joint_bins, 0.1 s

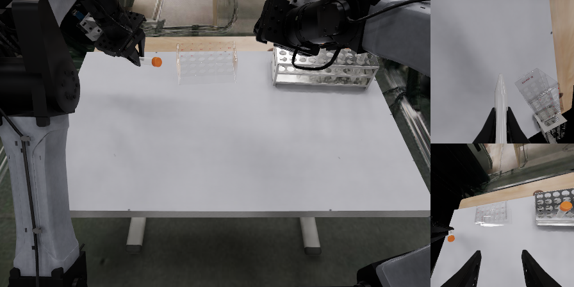R joints 15 87 71 -21 -5 24, 432 -96 226, 74 29 -61, 6 -92 -38, 55. L joints -2 133 128 -73 11 -63, 497 183 116, 19 -20 -96, 84 -47 26, 14. Camera -60 9 559, 59 0 -81, 0 -100 0

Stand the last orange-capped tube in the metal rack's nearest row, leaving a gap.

133 125 122 135 128 133 151 126 127 127 128 132 121 0
